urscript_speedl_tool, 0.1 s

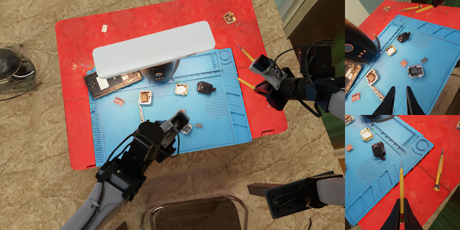R 251 769 253, -50 83 27, 57 8 82, 8. L -14 744 138, 38 70 60, 69 22 -69, 22. Camera 817, 0 97 22, 100 0 0

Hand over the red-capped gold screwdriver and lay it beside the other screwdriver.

speedl(in_tool([-0.049, 0.042, 0.055, -0.28, -0.01, 0.23]), a=5) # right
rq_move(249) # right
speedl(in_tool([-0.084, -0.041, -0.018, 0.59, -0.16, -0.82]), a=5) # left
rq_move(190) # left
